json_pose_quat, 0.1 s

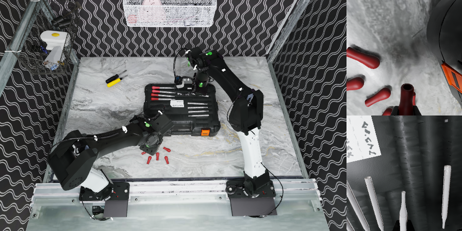R 419 -99 123, 7 5 -100, 98 -18 6, 5. L 188 100 64, 20 -6 -98, 86 -47 20, 10. Camera -148 40 944, 48 -2 -88, -2 -100 2
{"right": {"position": [0.419, -0.099, 0.123], "rotation": [0.004, 0.766, 0.641, 0.040], "gripper": 0.005}, "left": {"position": [0.188, 0.100, 0.064], "rotation": [0.078, 0.855, 0.508, 0.068], "gripper": 0.010}}

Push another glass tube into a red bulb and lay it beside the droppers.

{"right": {"position": [0.417, -0.089, 0.142], "rotation": [-0.065, 0.830, 0.550, 0.070], "gripper": 0.000}, "left": {"position": [0.184, 0.106, 0.107], "rotation": [0.105, 0.890, 0.442, 0.045], "gripper": 0.000}}
